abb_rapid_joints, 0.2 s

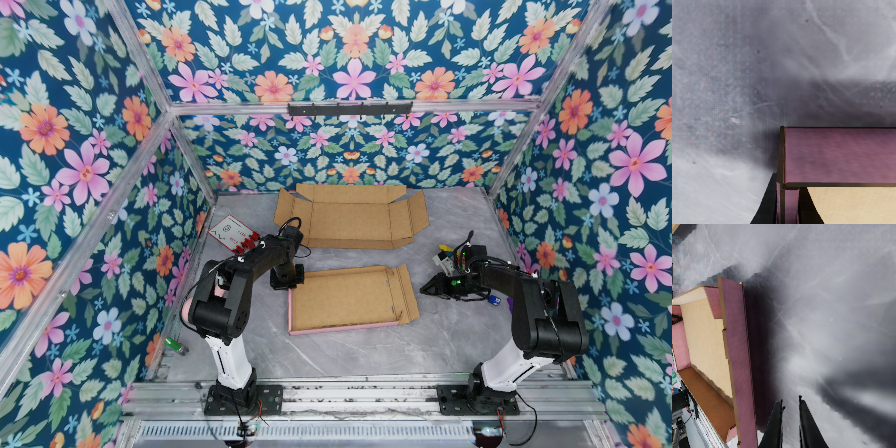R joints -7 96 46 -28 -44 0, 298 -221 32, 19 67 -72, 5 -73 -68, 12. L joints -16 106 69 -51 1 -22, 317 213 20, 1 -1 -100, 9 -100 1, 11. Camera -107 50 910, 61 1 -79, 0 -100 -2
T_ROB_R: MoveAbsJ [-6.8,95.9,46.1,-28.2,-44.1,0.4], vmax, fine, tool0;
T_ROB_R: g_MoveTo 12.3;
T_ROB_L: MoveAbsJ [-16.5,106.2,68.9,-50.6,0.9,-21.9], vmax, fine, tool0;
T_ROB_L: g_MoveTo 10.6;

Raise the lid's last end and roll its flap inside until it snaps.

T_ROB_R: MoveAbsJ [-6.5,97.3,44.1,-26.8,-47.0,-0.1], vmax, fine, tool0;
T_ROB_R: g_MoveTo 13.3;
T_ROB_L: MoveAbsJ [-16.5,107.2,67.1,-48.2,0.6,-21.4], vmax, fine, tool0;
T_ROB_L: g_MoveTo 0.0;
